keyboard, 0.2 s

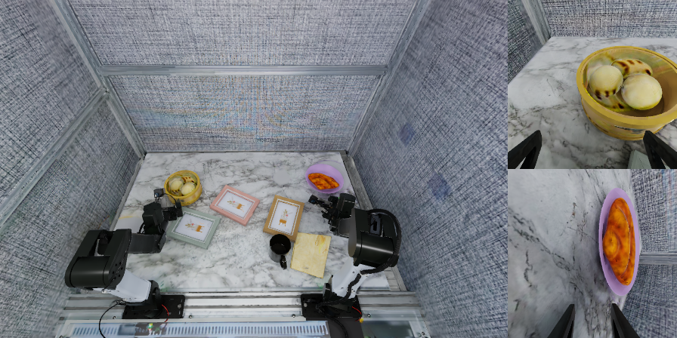R 339 856 536, 4 55 84, 38 -78 49, 37. L -381 816 504, -17 38 91, 99 6 16, 95. Camera 896, 0 76 65, 100 0 0

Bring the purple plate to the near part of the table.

R> d8 f4 w3 k1 q5 l7 x1
